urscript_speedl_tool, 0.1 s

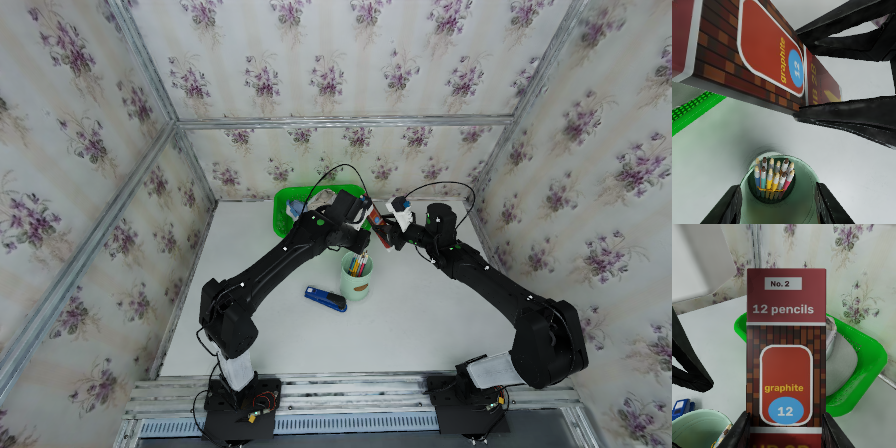R 136 622 520, -76 28 59, 61 -4 79, 41. L 75 637 472, 47 76 44, 80 -15 -58, 47. Camera 888, 1 77 64, 100 -1 0

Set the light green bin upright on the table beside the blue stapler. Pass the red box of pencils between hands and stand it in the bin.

speedl(in_tool([0.016, -0.003, 0.048, -0.11, 0.17, 0.13]), a=5) # right
rq_move(155) # right
speedl(in_tool([0.104, -0.073, -0.060, -0.31, 0.18, -0.21]), a=5) # left
rq_move(118) # left
